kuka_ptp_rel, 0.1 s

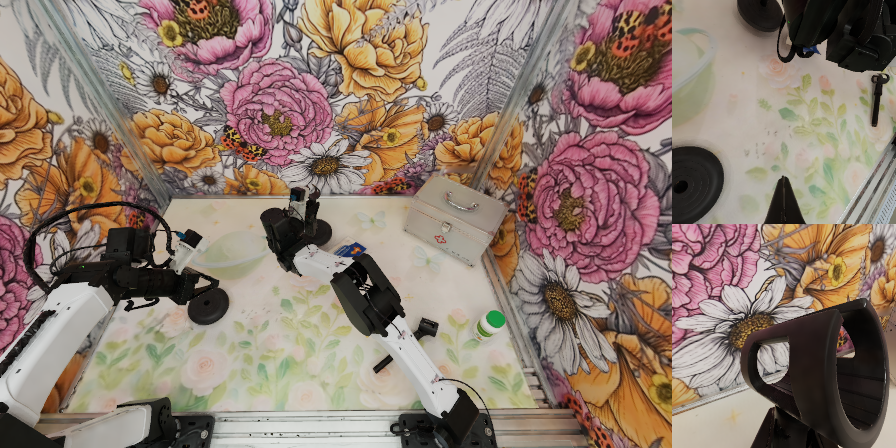R joints 44 148 115 21 70 10, 549 2 166, 89 -45 -6, -45 -89 1, 24. L joints 5 70 56 -53 40 23, 269 222 193, 36 -62 -70, -53 -75 39, 0. Camera -68 -61 797, 65 -1 -76, -1 -100 0

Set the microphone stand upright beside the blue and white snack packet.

R: PTP_REL {A1 0.16, A2 1.71, A3 3.53, A4 -3.51, A5 2.26, A6 1.57}
R: GRIP(18.4)
